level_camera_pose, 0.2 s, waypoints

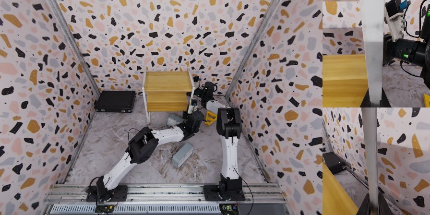R 182 600 752, -74 4 67, 67 -1 74, 9. L 184 602 555, 3 6 100, 100 -1 -3, 11. Camera 807, 0 75 67, 100 0 0
R546650438426504567567499574009 L546650389503506600600499497011

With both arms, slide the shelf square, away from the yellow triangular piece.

R544652437425506566566501575050 L546651389503506600600502496050
